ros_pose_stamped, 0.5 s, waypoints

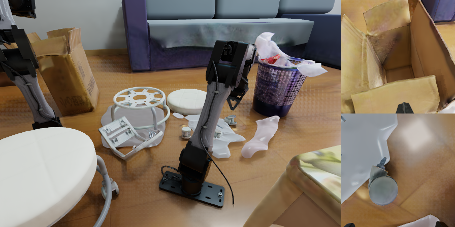R 443 -378 109, 11 -2 -99, 96 -26 11, 76. L 213 451 479, 79 39 -47, 45 -89 2, 0. Camera -361 -340 488, 81 29 -50, 34 -94 0
right_pose: {position: {x: 0.4429, y: -0.3785, z: 0.1093}, orientation: {x: 0.794, y: 0.606, z: 0.038, w: 0.039}}
right_gripper: {position: 0.0765}
left_pose: {position: {x: 0.2133, y: 0.4507, z: 0.4795}, orientation: {x: -0.833, y: -0.207, z: -0.502, w: 0.111}}
left_gripper: {position: 0.0000}

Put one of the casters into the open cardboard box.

right_pose: {position: {x: 0.4359, y: -0.3797, z: 0.0887}, orientation: {x: 0.794, y: 0.607, z: 0.019, w: 0.023}}
right_gripper: {position: 0.0760}
left_pose: {position: {x: 0.2091, y: 0.4502, z: 0.4836}, orientation: {x: -0.831, y: -0.205, z: -0.502, w: 0.121}}
